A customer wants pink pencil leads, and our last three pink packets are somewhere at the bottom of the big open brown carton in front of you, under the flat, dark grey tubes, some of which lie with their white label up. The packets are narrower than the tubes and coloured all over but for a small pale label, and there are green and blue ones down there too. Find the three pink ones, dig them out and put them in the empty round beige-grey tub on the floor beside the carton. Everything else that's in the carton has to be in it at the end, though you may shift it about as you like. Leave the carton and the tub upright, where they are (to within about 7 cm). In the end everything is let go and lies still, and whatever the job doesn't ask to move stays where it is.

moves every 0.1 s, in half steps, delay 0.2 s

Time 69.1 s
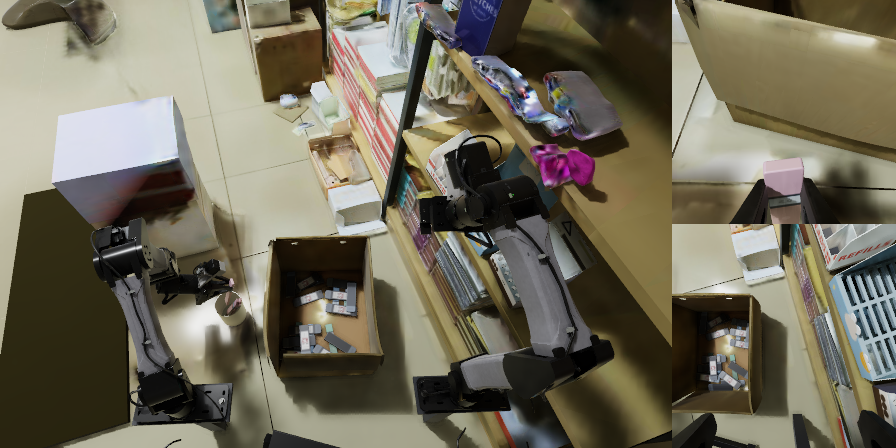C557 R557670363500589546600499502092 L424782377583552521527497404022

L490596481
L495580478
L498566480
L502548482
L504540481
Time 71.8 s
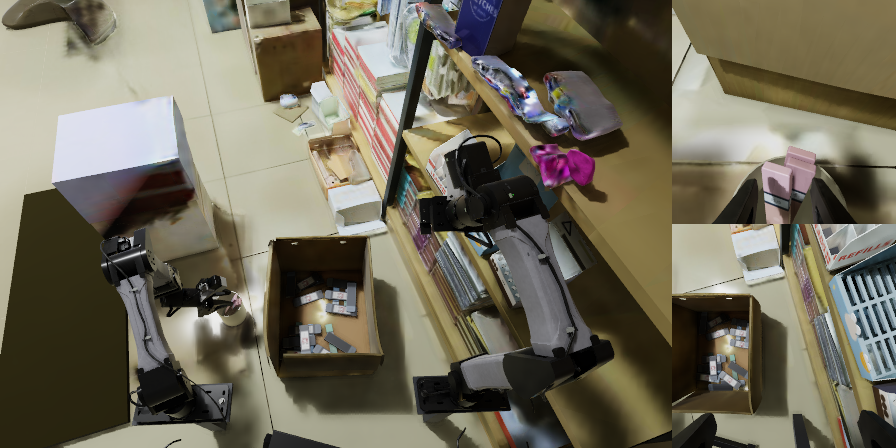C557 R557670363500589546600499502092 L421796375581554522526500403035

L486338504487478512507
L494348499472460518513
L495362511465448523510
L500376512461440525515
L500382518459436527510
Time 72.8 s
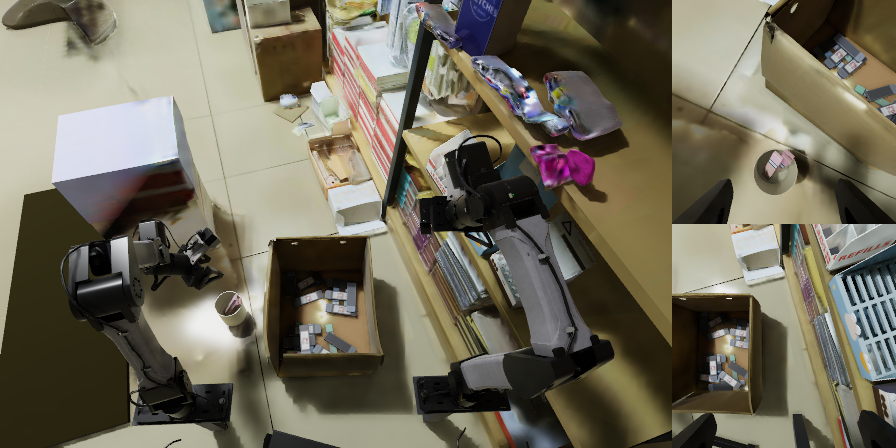C557 R557670363500589546600499502092 L420750376552579532567486427068

L493476507493486507500
L494470517503492506500
L495466521507496505500
L497466525509498505500
L497464525511498505500
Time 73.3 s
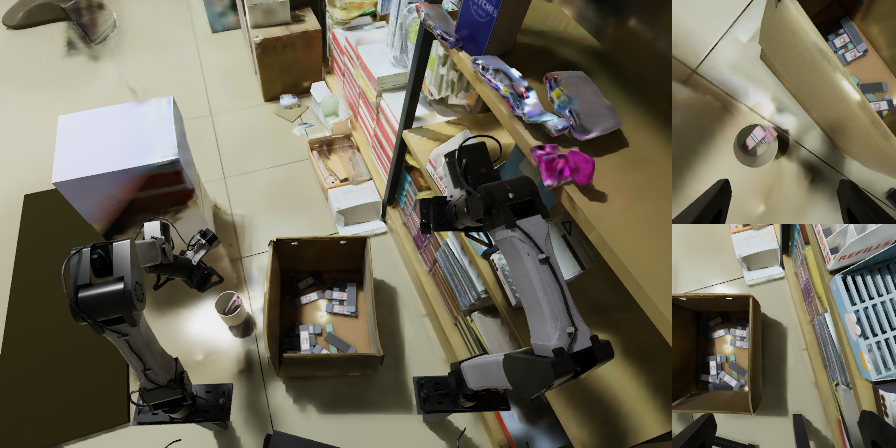C557 R557670363500589546600499502092 L420752372548584525574477436069

L499468522510500503500
L500480514506500501500
L499494506
hold
L502504498
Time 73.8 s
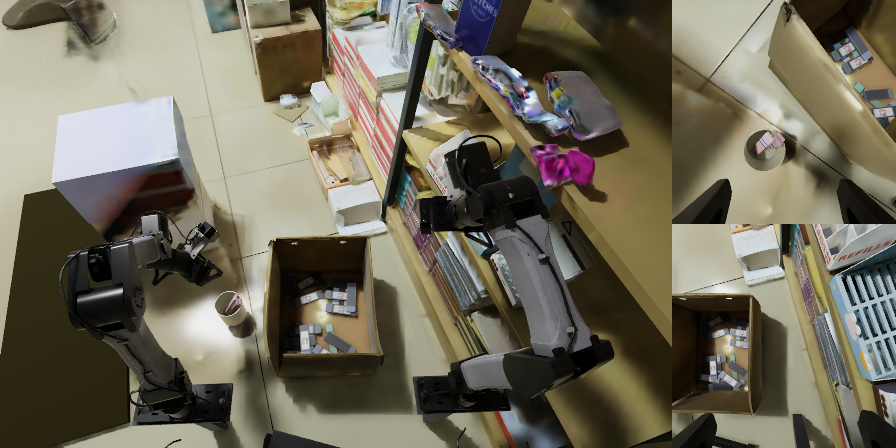C557 R557670363500589546600499502092 L419747376546584530575482436069

hold
hold
hold
hold
hold
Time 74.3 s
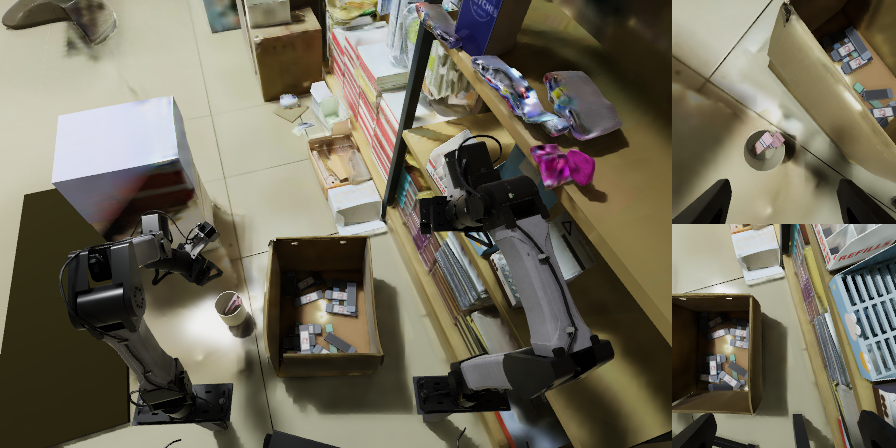C557 R557670363500589546600499502092 L419747375546584529575482436069

hold
hold
hold
hold
hold
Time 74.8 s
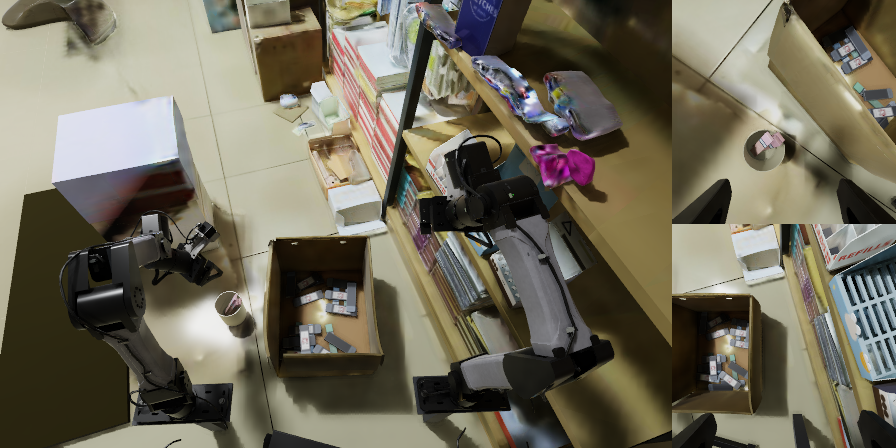C557 R557670363500589546600499502092 L419747375546584529575482436069

hold
hold
hold
hold
hold
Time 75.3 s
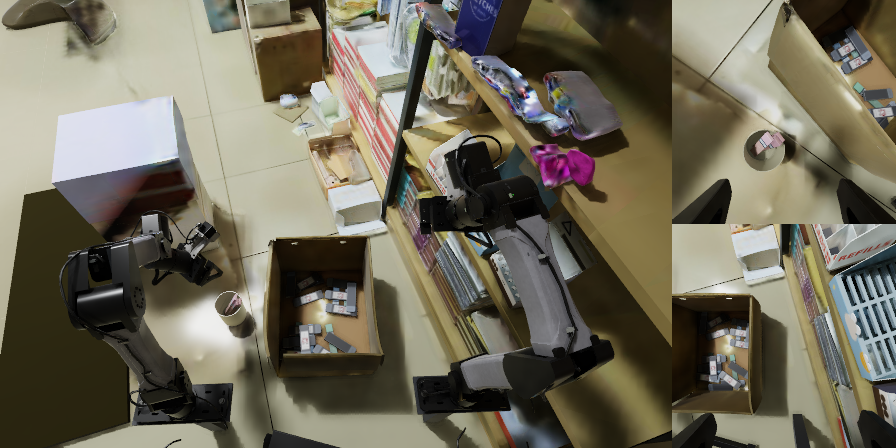C557 R557670363500589546600499502092 L419747375546584529575482436069

done
